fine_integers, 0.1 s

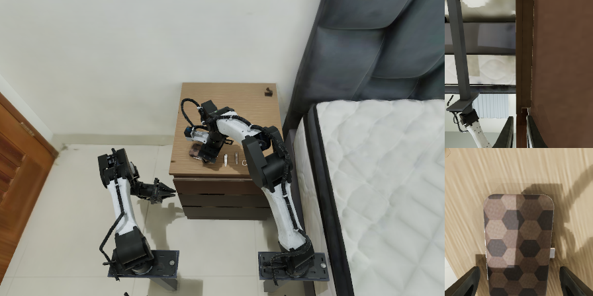R 401 44 503, 7 24 -97, 94 -33 -1, 84. L 327 213 284, 0 -97 -26, 100 0 -1, 14. Camera -157 -20 1374, 56 1 -83, 2 -100 0
40090,4385,50325,-24255,-17138,-2949,8372,32707,21287,28408,13901,14066,-10820,1448

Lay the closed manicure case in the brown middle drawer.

39963,4409,50015,-24339,-17077,-2935,8438,32699,21283,28408,13899,14067,-10823,1412
